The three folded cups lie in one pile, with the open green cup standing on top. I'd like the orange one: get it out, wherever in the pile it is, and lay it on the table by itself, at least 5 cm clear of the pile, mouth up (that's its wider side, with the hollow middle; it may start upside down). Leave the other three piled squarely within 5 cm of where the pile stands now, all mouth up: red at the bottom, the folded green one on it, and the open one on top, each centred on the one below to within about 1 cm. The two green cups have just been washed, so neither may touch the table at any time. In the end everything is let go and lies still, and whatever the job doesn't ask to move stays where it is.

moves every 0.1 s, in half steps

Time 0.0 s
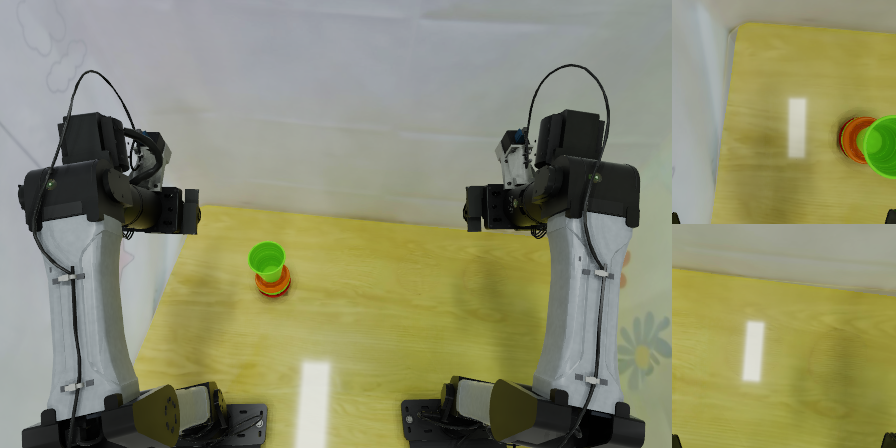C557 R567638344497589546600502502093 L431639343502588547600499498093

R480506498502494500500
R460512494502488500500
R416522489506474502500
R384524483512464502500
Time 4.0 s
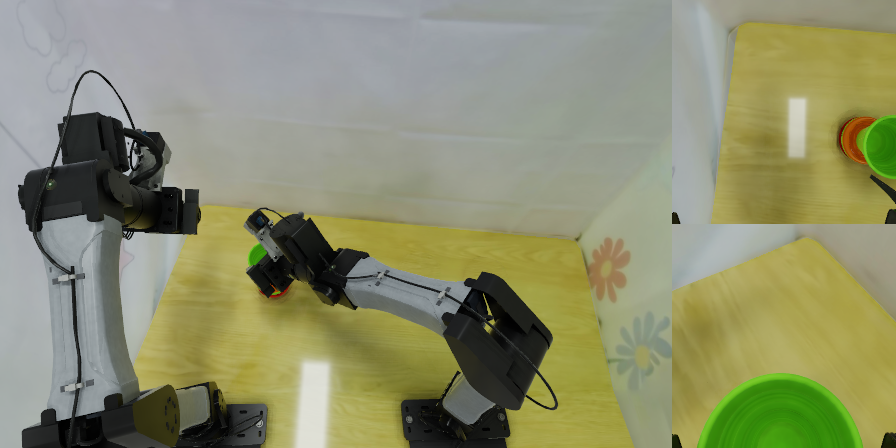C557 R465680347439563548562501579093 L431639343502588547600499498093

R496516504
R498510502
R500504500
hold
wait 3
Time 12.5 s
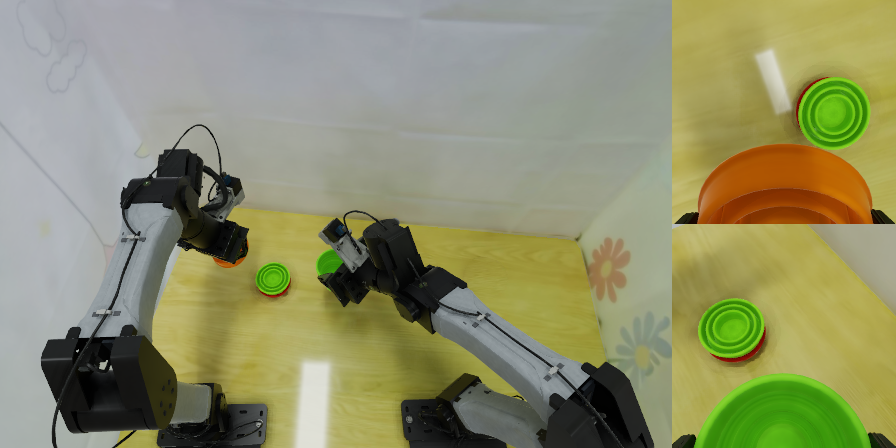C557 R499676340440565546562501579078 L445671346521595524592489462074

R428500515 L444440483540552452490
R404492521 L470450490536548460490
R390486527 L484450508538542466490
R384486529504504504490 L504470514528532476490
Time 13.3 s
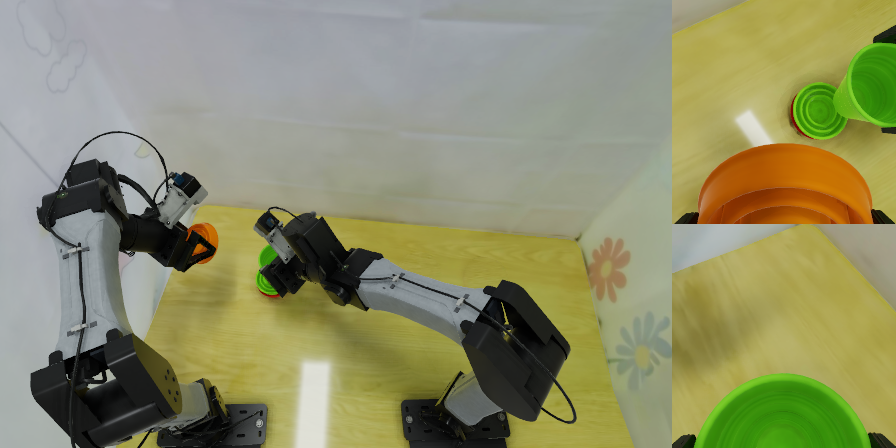C557 R469679345439565545560501580078 L437661343546582534578482439074

R460524514 L504506508500502490490
R474526510 L502506506500502492490
R480528506 L502504504
R484532500
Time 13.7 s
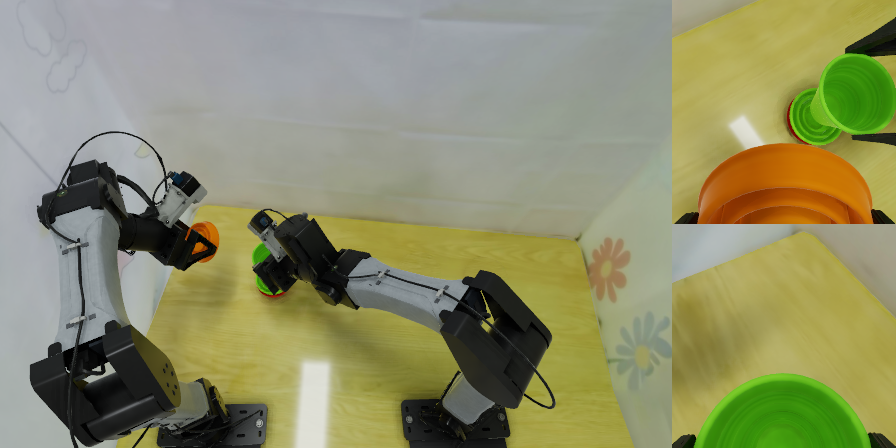C557 R466682348439563548562501579078 L438662344549580534576480439074

R486534496
R490532494
R494530490
R494528490
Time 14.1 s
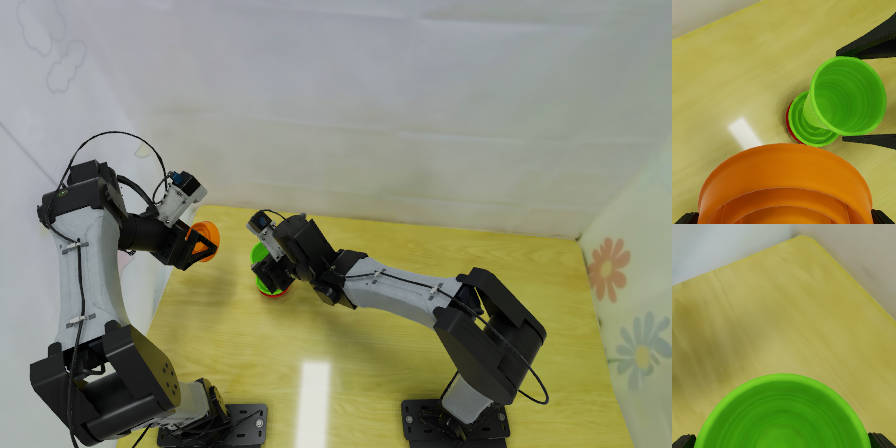C557 R465682349439563548562501578078 L438662344549580534576479438074

R494526490
R494526490
R494526490
R498524490
R500514494
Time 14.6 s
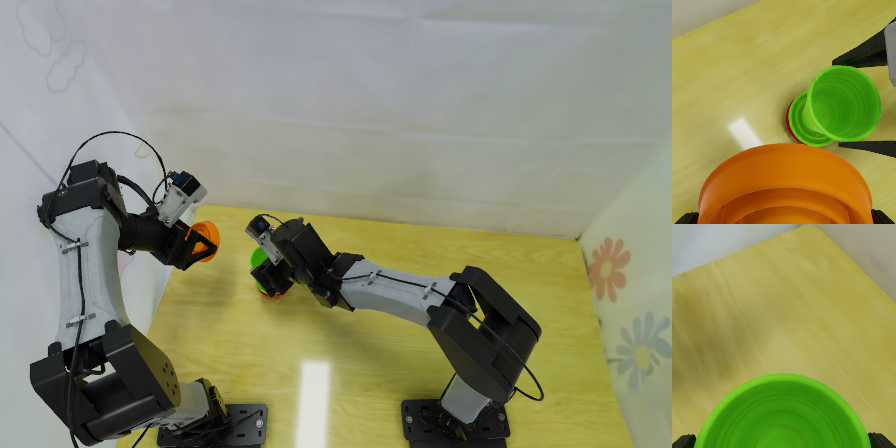C557 R465685348439564547562501579078 L438662344550580534576479438074

R500504498
hold
hold
R500500500500500500515
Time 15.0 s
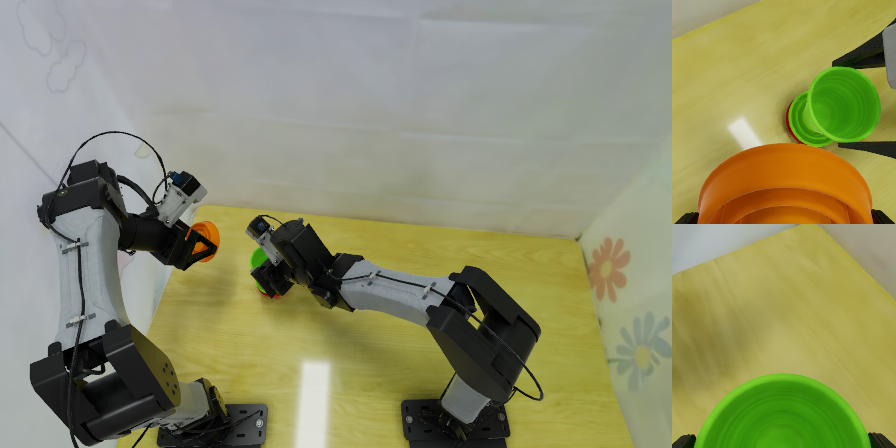C557 R465686348439564547562501579079 L438662344550580534576479438074

R500500500500500500515
R500500500500500500512
hold
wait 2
R504484496
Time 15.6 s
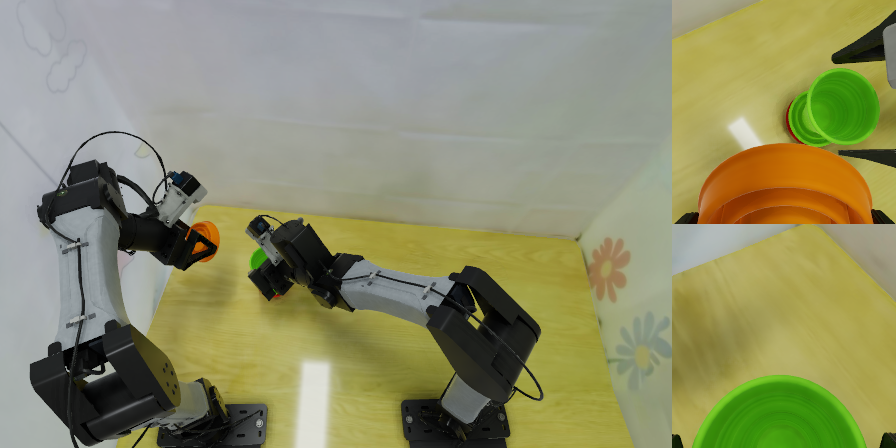C557 R465686348439564547562501579091 L438662344550580534576479438074

R510468492
R530444476500500498500
R544410466502500500500
R566388455498502512500
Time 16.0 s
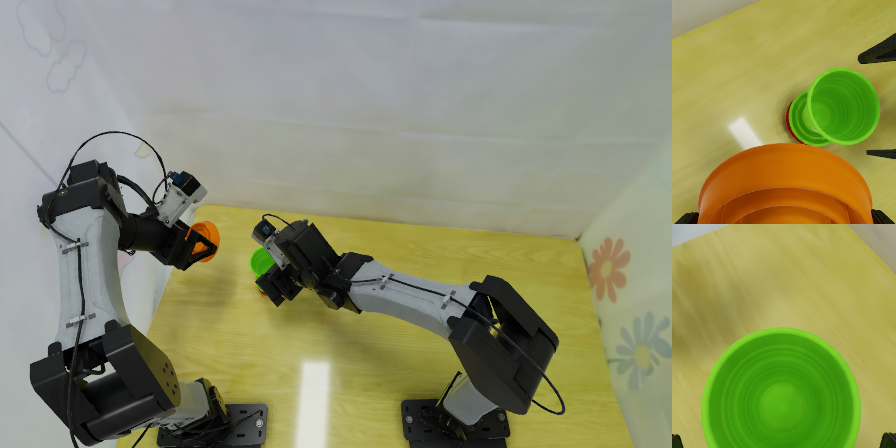C557 R471682342443570544562501578091 L438662344549580534576479438074

R582392451490504520500
R588422461474510538500 L514500500504502496490
R584448475462516554500 L526496502508506492490
R576470481451518562500 L558492501518512480490
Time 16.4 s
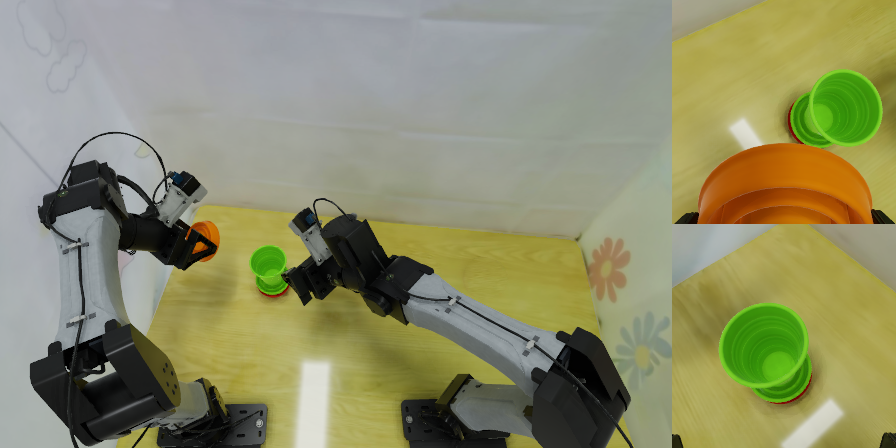C557 R486671338436563543567520571091 L438662345550579535576480438074

R566474477447514568500 L588486499526518470490
R560468475447512574500 L616476495534524462490
R558466469445510577500 L628466493540526456490
R558466467445508577500 L634464489538528452490
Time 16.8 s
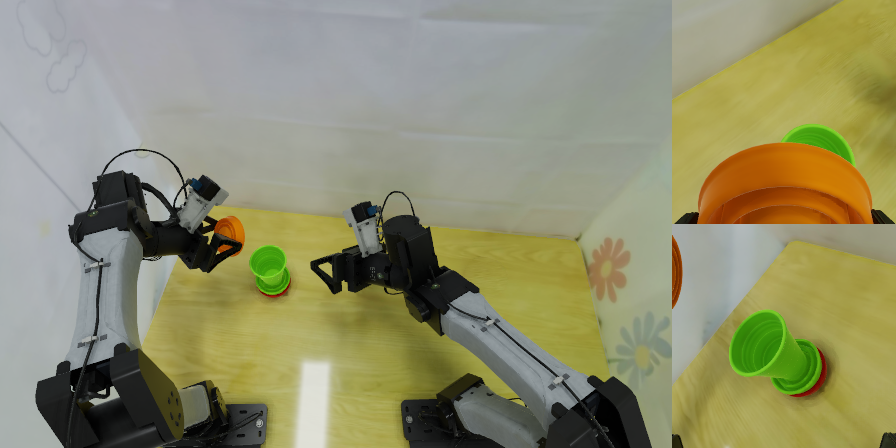C557 R499669339422547541562559552091 L452661347564563544566485426074

R558466467443508577500 L636464483534530450490
R560468465443508577500 L634466479530530448490
R560468465443506577500 L632468473526530448490
R560470465441506577500 L630474467518530448490
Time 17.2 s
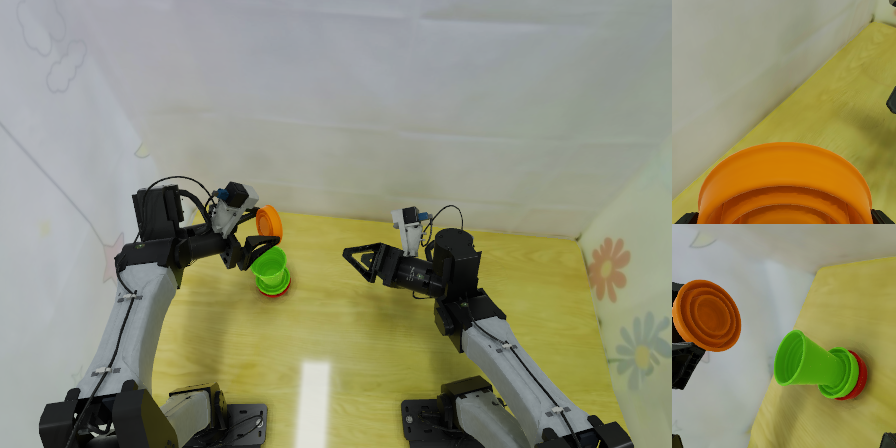C557 R511664339413522544538588530091 L472656350581535547551499414074

R562474465439504575500 L626480465510532448490
R536474476441502567500 L616490463502530452490
R510472488443498561500 L606500465496530458490
R474472504452496540500 L580514473484524468490
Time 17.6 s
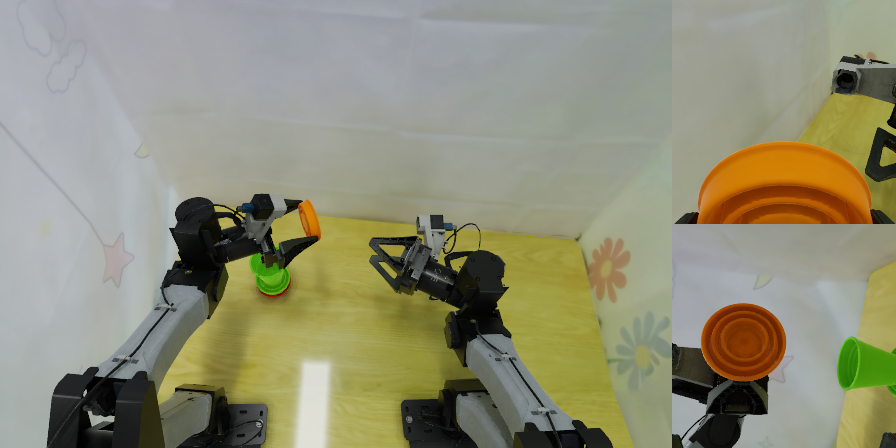C557 R516659338411501546507599511091 L490650348593506536535510407074

R452482518460496522500 L558524481478516476490
R446474526478500510500 L534518486480508486490
R454454538498506506500 L520516490482504492490
R476454534506508504500 L510512492488502496490
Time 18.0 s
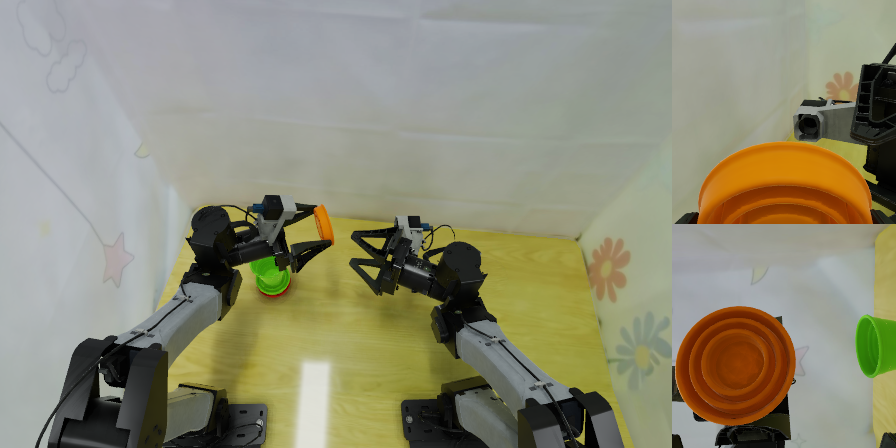C557 R507659339409503542501600494091 L495652347595501531531501405074

R492464526508508502500 L508510492494500498490
R502468518508506502500 L508510492
R500468512510504502500 L508508492
R500468510510502502500 L504504494
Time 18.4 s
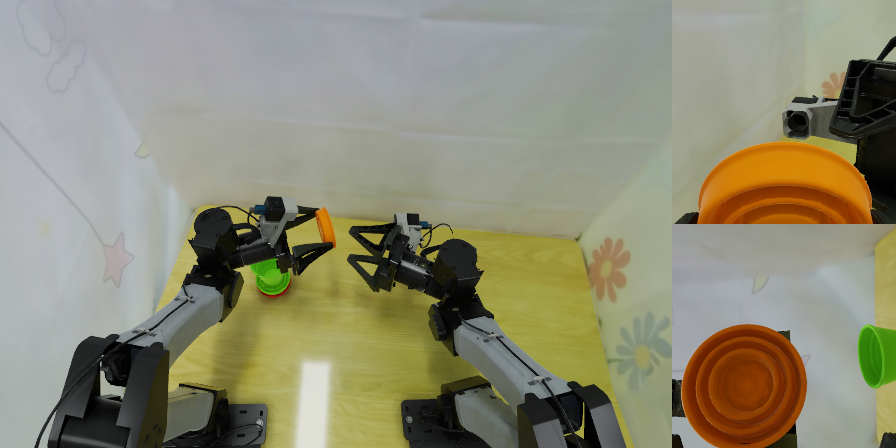C557 R507658341411503545500600493091 L496653346595501530530499405074

R500468508510502502500
R500472506508500500500
R500482504
R500490500
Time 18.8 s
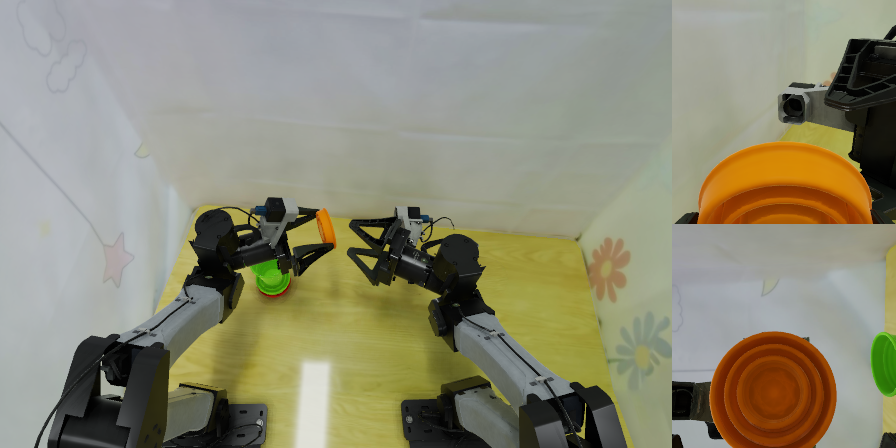C557 R507655342411501545500600496091 L496653346595501530530498405074

R500496498
L500496498
hold
L500496498
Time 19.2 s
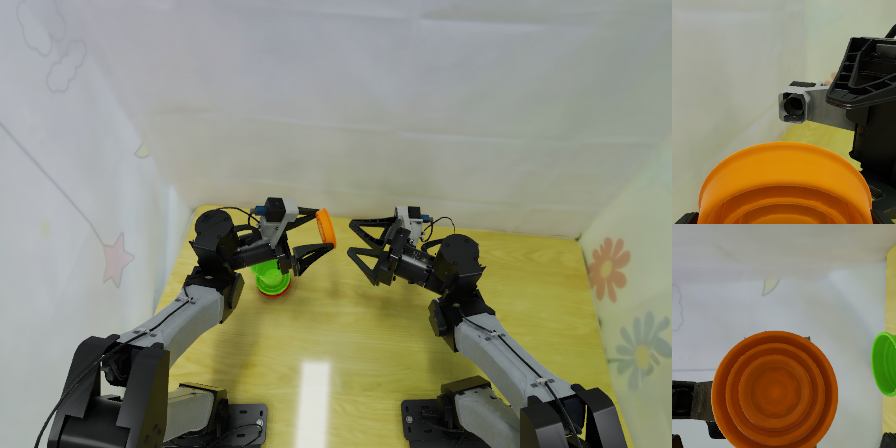C557 R507655342411501545500600497091 L496653346595501531531498405074

hold
hold
hold
hold
R492496504502498498500
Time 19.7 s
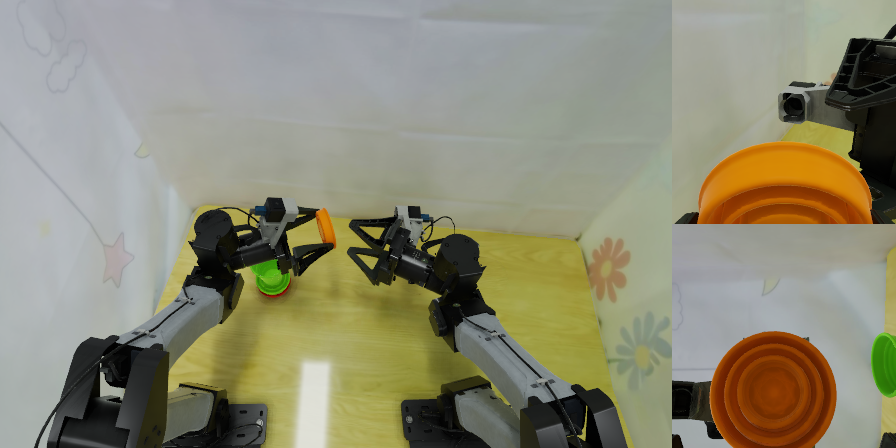C557 R507655342411501545500600497091 L496653346595501531531499405074

R482492510502494496500
R474492514502492496500
R470500518500494494500
R470508516498496494500
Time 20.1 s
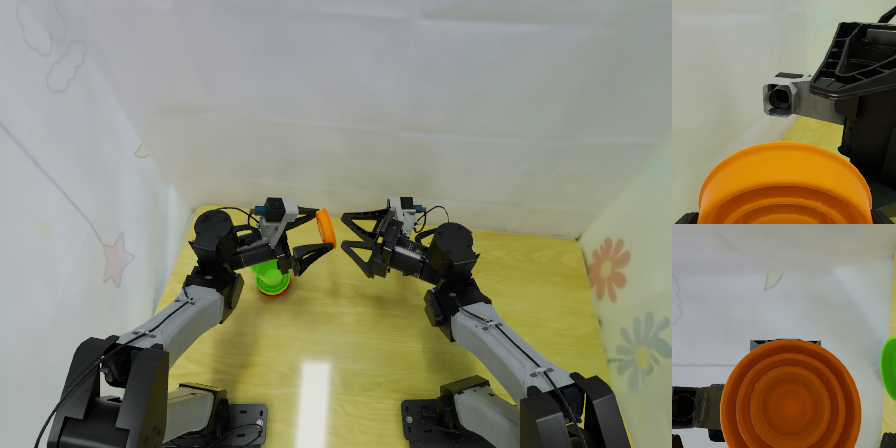C557 R503652344409502541502600499091 L496653346595501531531499405074

R472508516
R476510518
R478512518
R478512518
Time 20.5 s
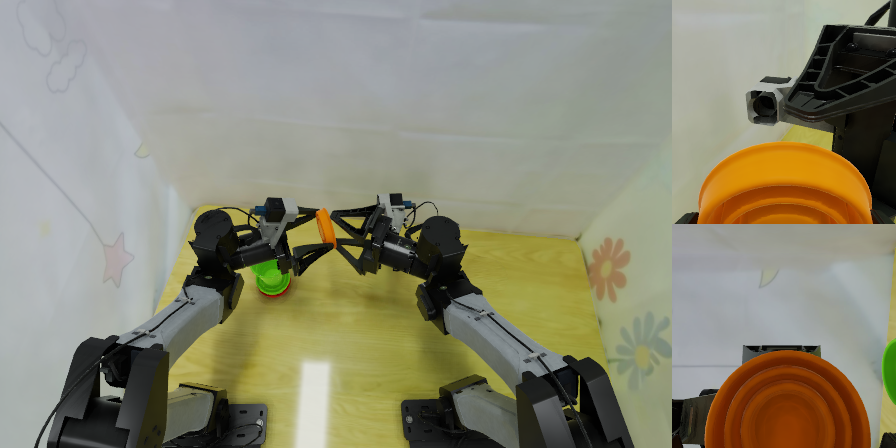C557 R499653346408504540504600499091 L496653346595501531531499405074

R478508518
R486508514
R494508512
R498508510
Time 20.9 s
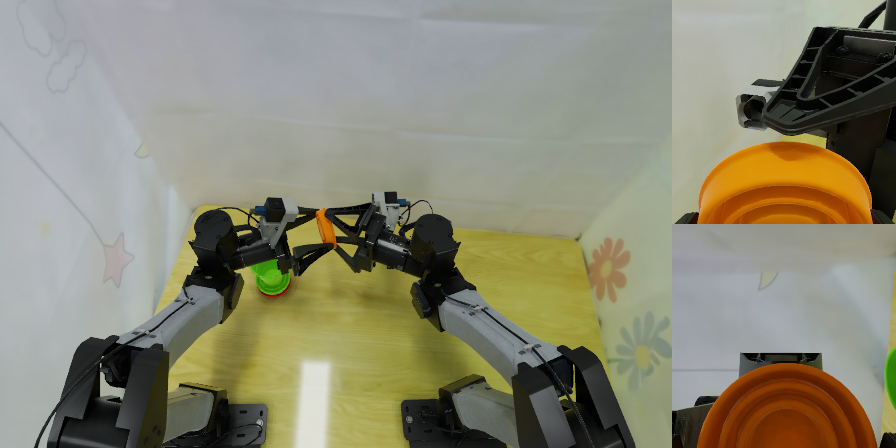C557 R497653347409504541504600499091 L496653346595501531531499405074

R498506508
R498508506
R498506506
R498506504
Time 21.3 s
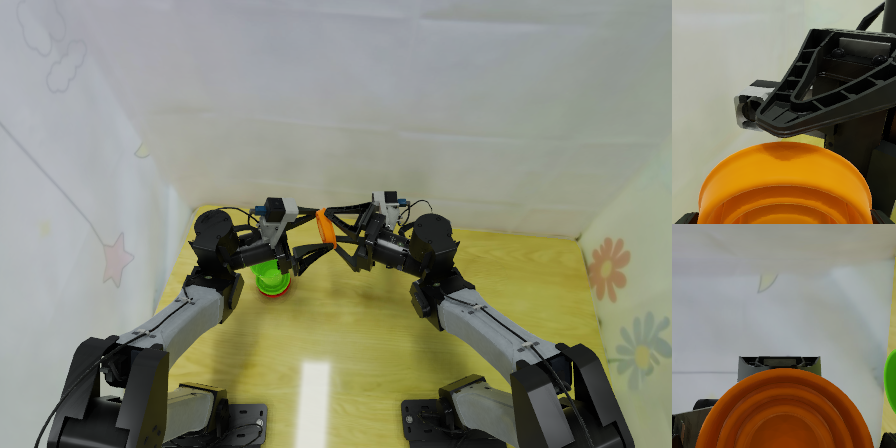C557 R497653347409504541504600499091 L496653346595501531531499405074

R498504502
hold
hold
hold
hold
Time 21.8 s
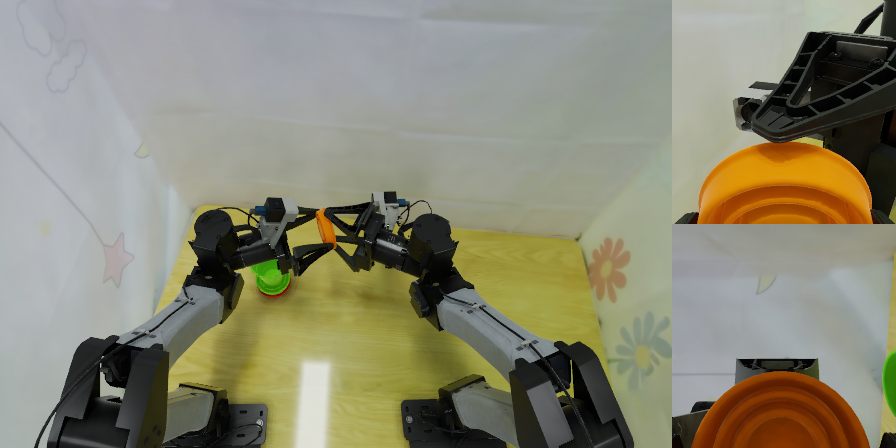C557 R496653348409504542504600499091 L496653346595501531531499405074

R500502500500498500471
R500502500500498500471
R500502500500498500486
R500500500500498500487
R500500500500498500487
hold
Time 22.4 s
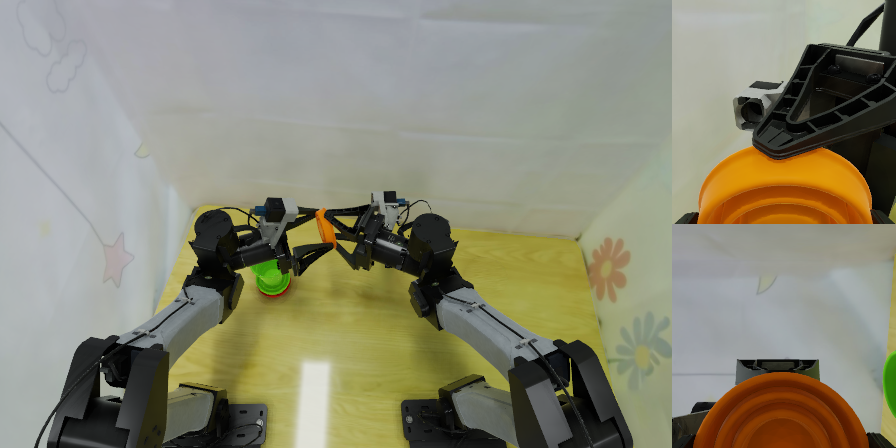C557 R496654348409504542504600499077 L496653346595501531531499405074

L500500500500500500520
L500500500500500500520
L500500500500502500514
hold
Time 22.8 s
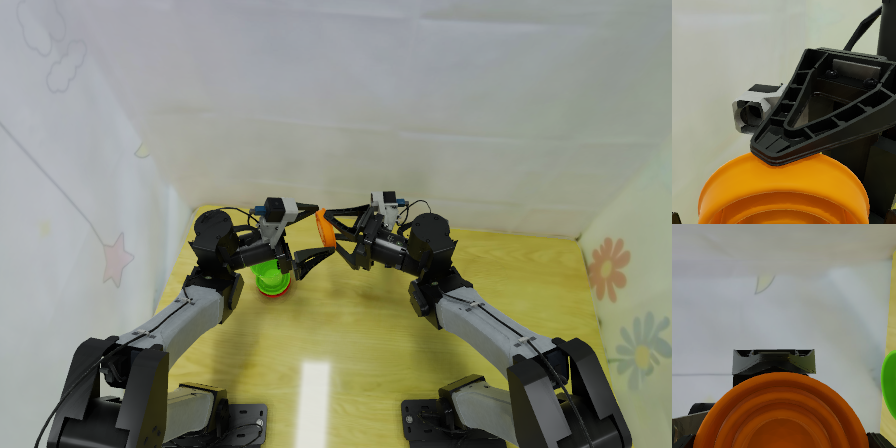C557 R496654348409505541504600498077 L496653346595501531531499405092

R500496498
hold
R520498504 L486500496
R538496510 L470500490
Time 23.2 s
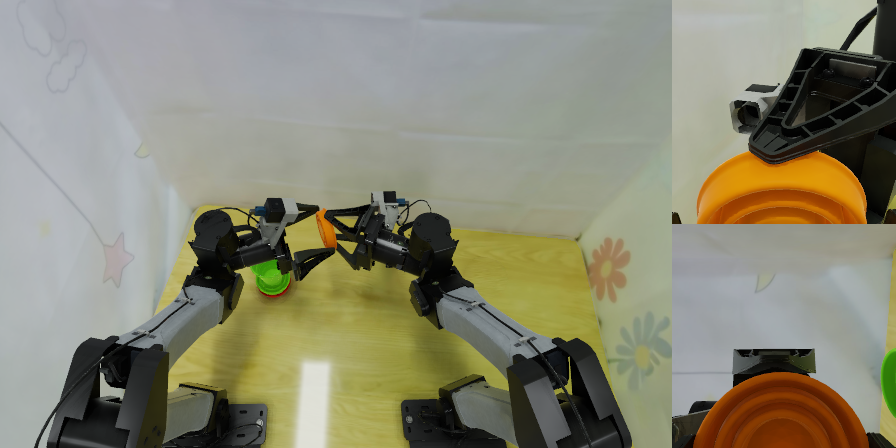C557 R498654348409504541504600498077 L496653346595501530530499405092

R544510514510498482490 L446500482
R538524512520492464490 L430502477
R516528504538486448490 L434506473
R502520500555482441490 L446510472494504500500
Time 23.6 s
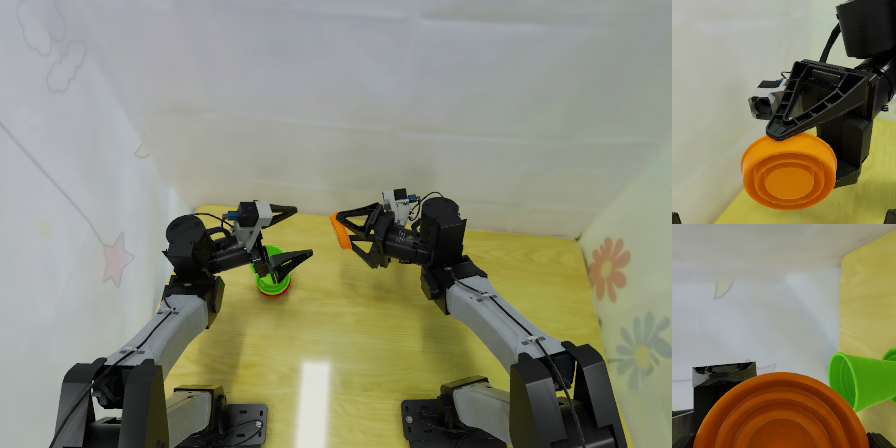C557 R503661351410522538523597497077 L485652344595500532532501405092

R492522500561480435490 L468510478494506500500
R492530506563482431490 L484510486494504500500
R490542510563482429490 L494510490494504500500
R494554516559484427490 L494508496
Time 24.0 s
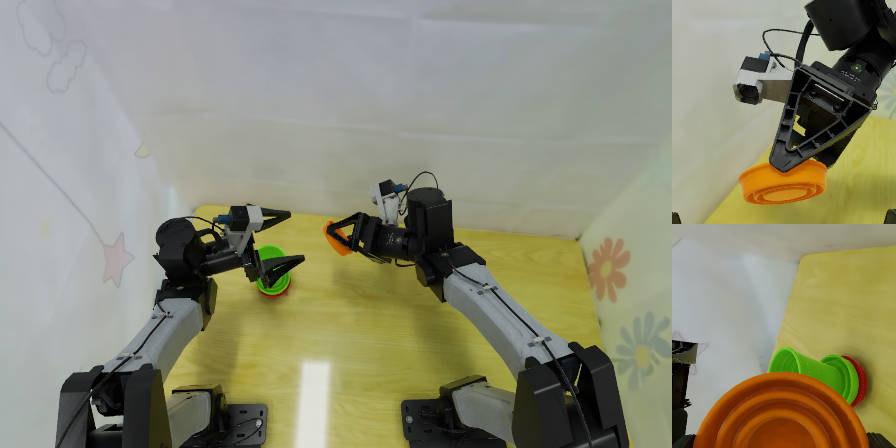C557 R501666349417542536552582524077 L483652342596500529529501404092

R498576518553488426490 L494508498
R502586518551490424490 L492508500
R508602518549490424490 L494506500
R514616514547492422490 L496504500
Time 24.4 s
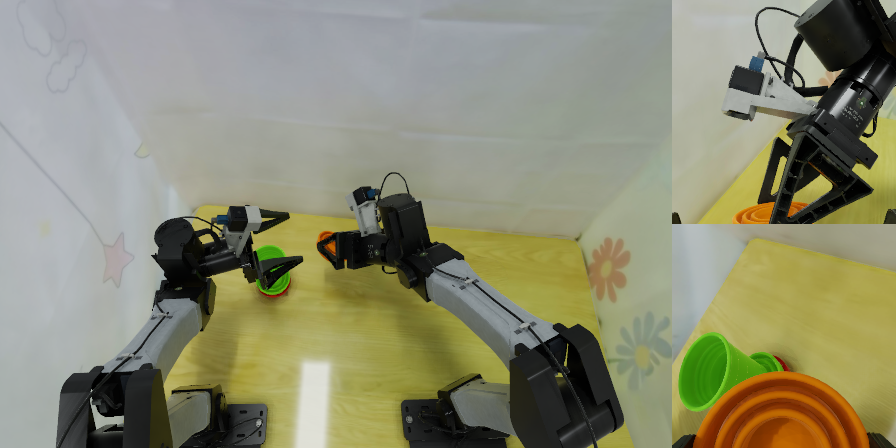C557 R499676351431558542572551547077 L482652342596500530530499404092

R520630510543494420490
R526648500537496418490
R532644498529498430490
R536634496521502442490
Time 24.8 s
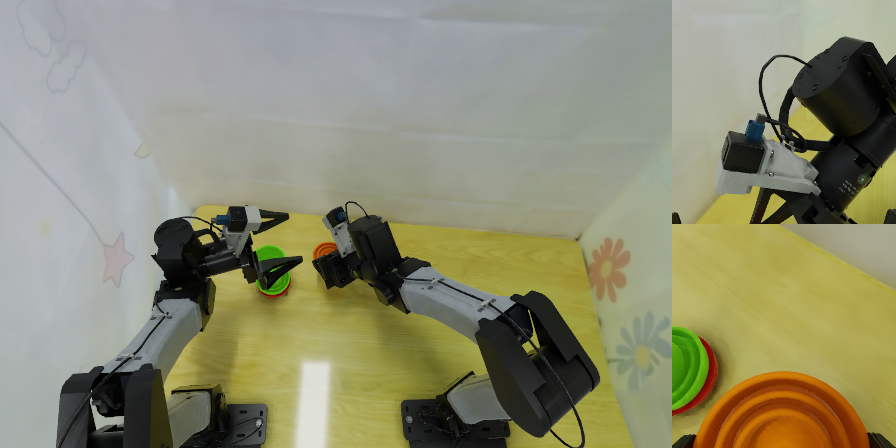C557 R497693353448568552579515559077 L482653341595500530530499405092

R536612492512504460490
R532596488502504472490
R530576484498504482490
R526564482496504486490
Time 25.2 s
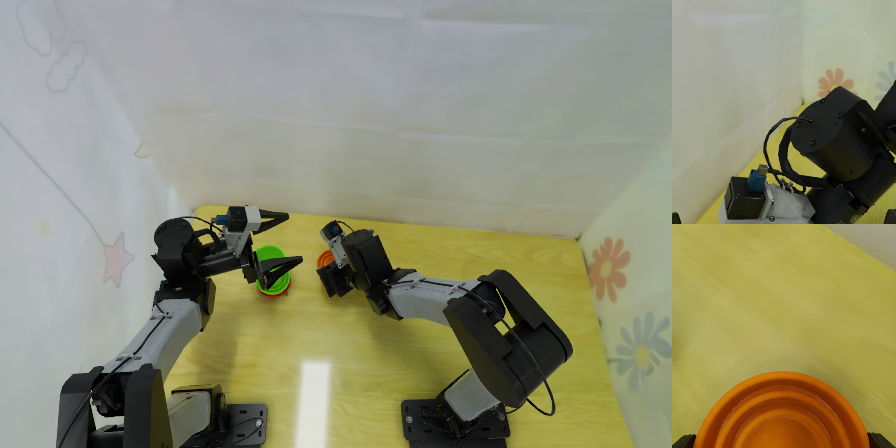C557 R499704354455570556580503560077 L482653341595500530530499405092

R522550480494504488490
R522542480494504490490
R520534480494502490490
R518532478494502492490
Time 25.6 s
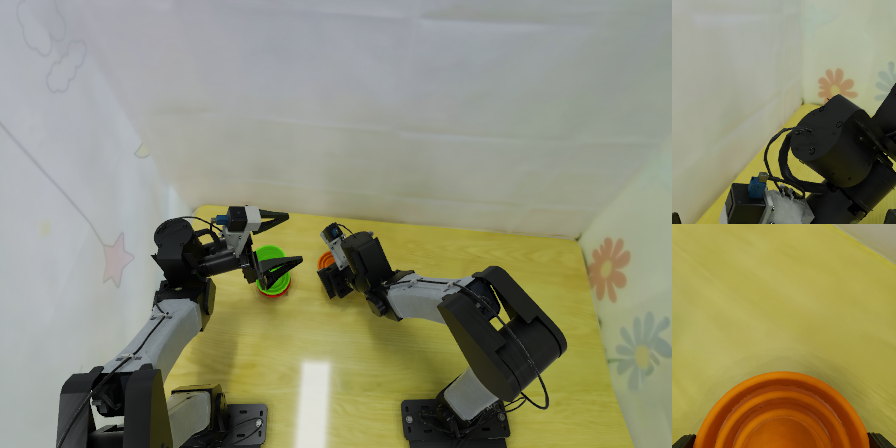C557 R499705354456570557580502559077 L482653341595500530530499405092

R518532478494502492490
R520532478494502492490
R516526482496502492490
R508516490
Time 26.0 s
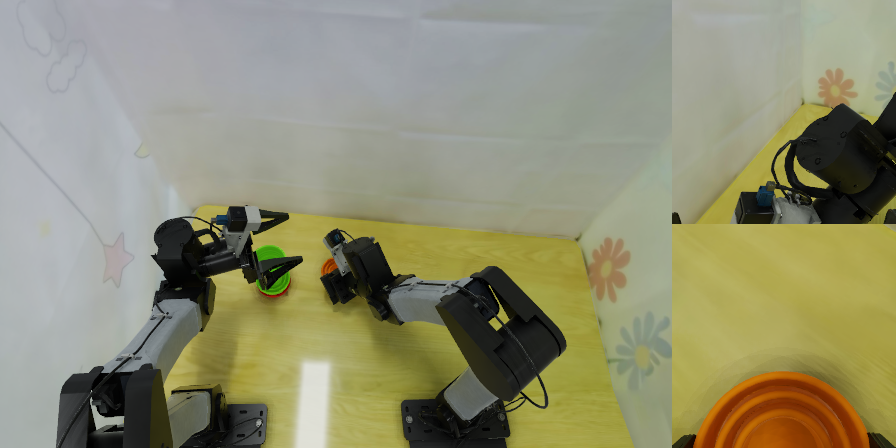C557 R502709352459573555581501559077 L482653341595500530530499405092

R504506496
hold
hold
hold
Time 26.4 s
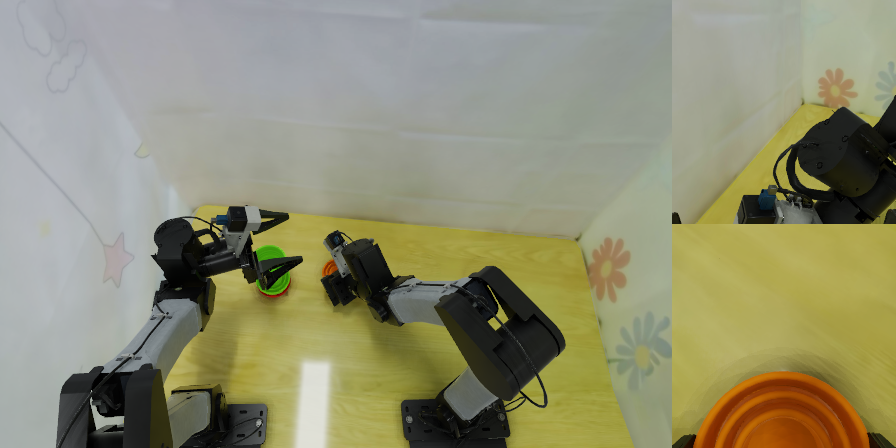C557 R502709352460573555581500558077 L482653341595500530530499405092

hold
R498498500500500502517
R498498500500500502517
R500500500500500500512
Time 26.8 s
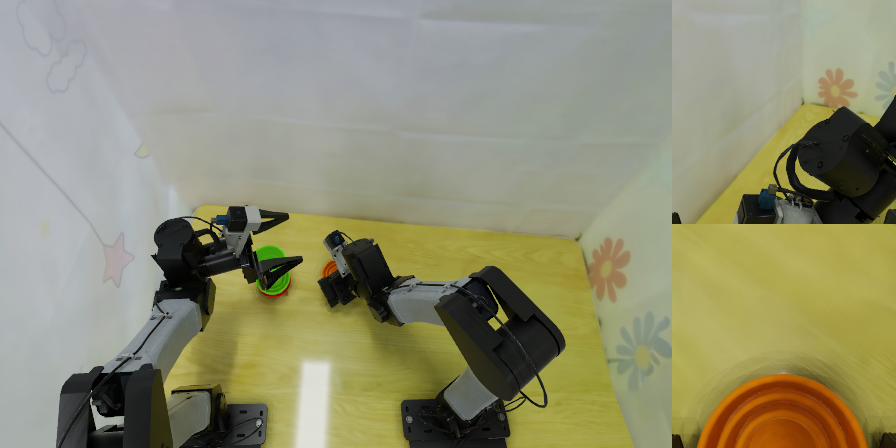C557 R502709352460573555581500558091 L482653341595500530530498405092

hold
hold
hold
R506490492
R512480484
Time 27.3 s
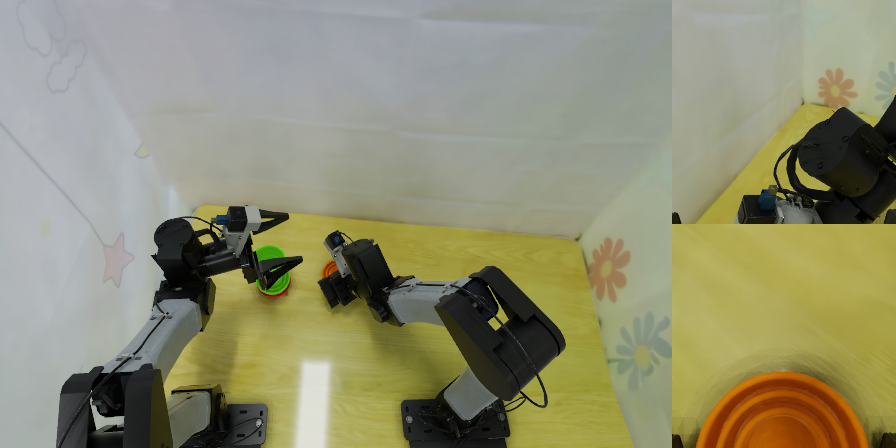C557 R503710351460574555581500558091 L482653341595500530530498405092

R522458470
R526436464
R528424462506500506500
R528426460506500506500
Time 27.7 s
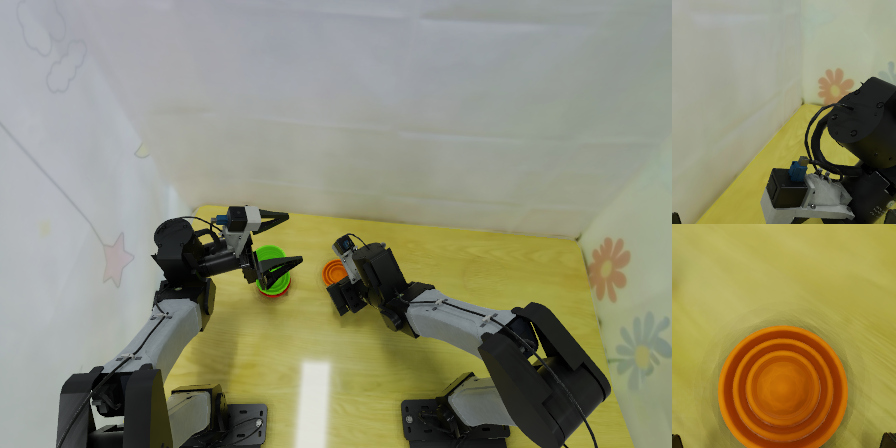C557 R508701344461574554581500558091 L482653341595500530530498405092

R524440466
R518454474
R510474486
R504488492
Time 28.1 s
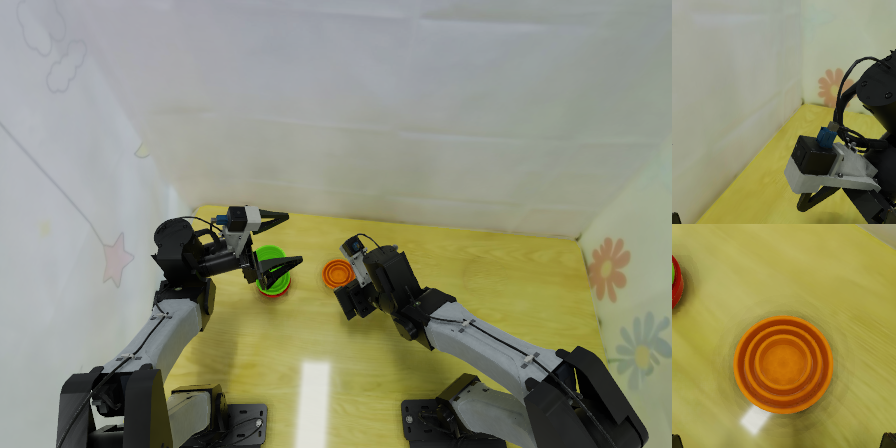C557 R510695340459572556581500558091 L482653341595500530530498405092

R502496496
R502496496
R502496496
R502496498
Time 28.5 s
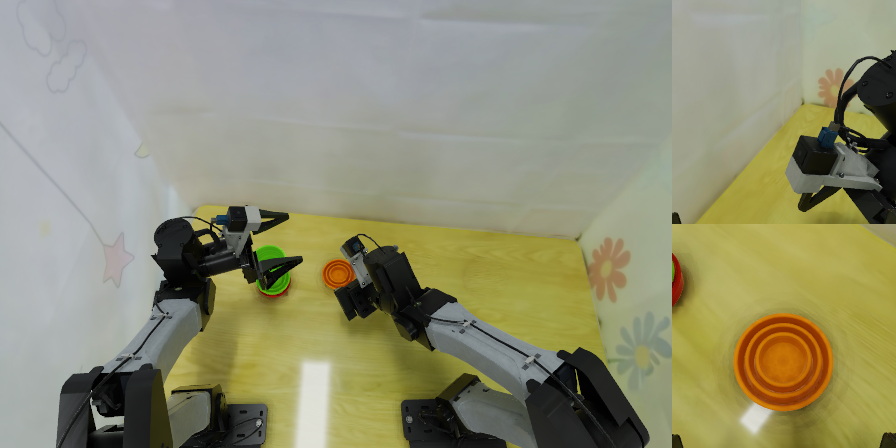C557 R510695340460573556581500558091 L482653341595500530530498405092

R500496498
hold
hold
hold
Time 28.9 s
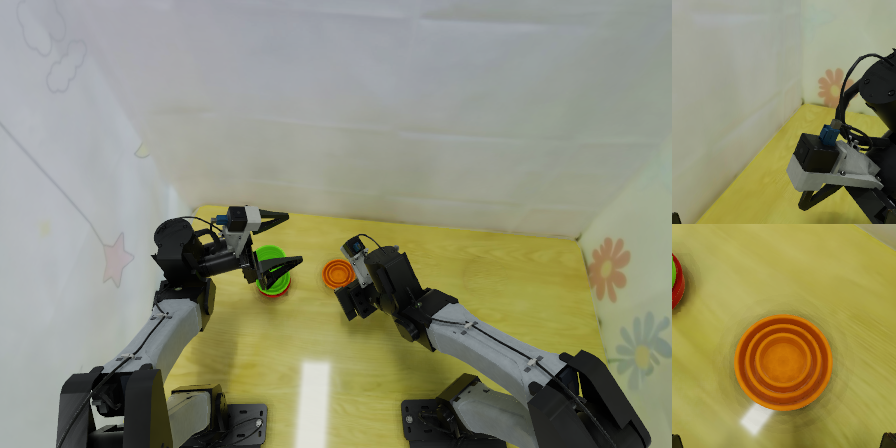C557 R511694340459572556581500558091 L482653341595500530530498405092

hold
hold
hold
hold
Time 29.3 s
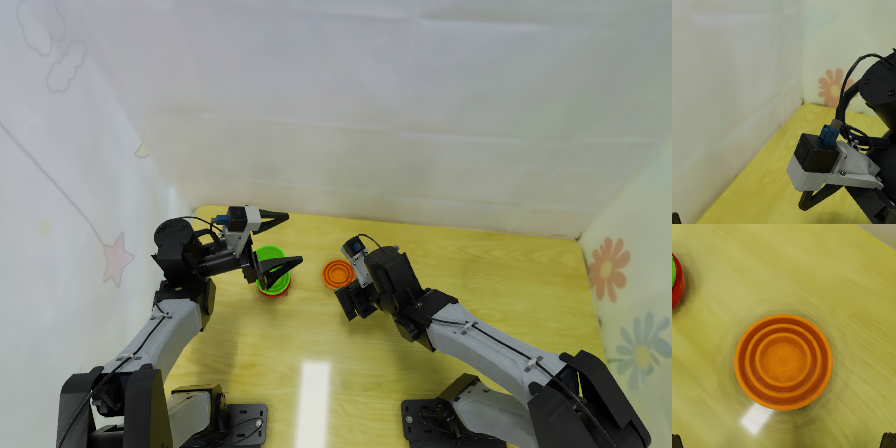C557 R511694340459572556581500558091 L482653341595500530530499405092

hold
hold
hold
hold
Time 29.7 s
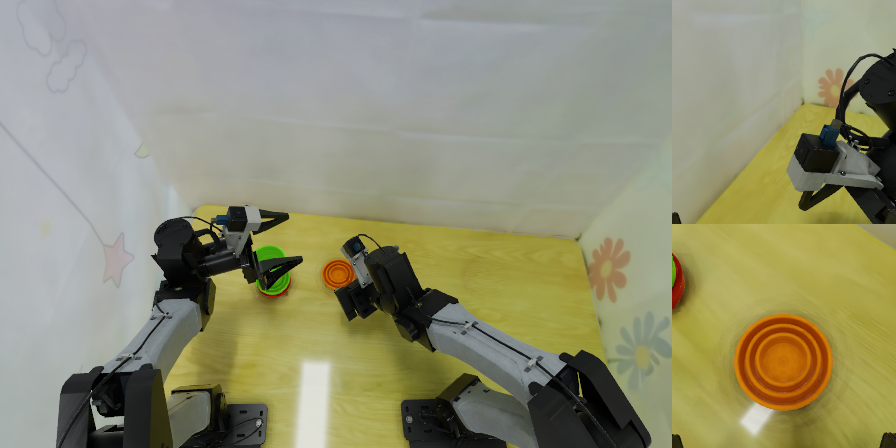C557 R511694340459572556581500558091 L482653341595500530530499405092

hold
hold
hold
hold
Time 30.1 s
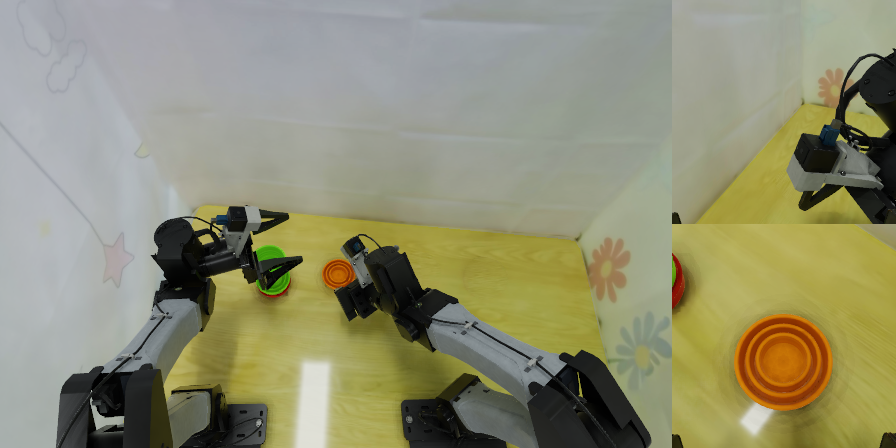C557 R511694340459572556581500558091 L482653341595500530530499405092

done
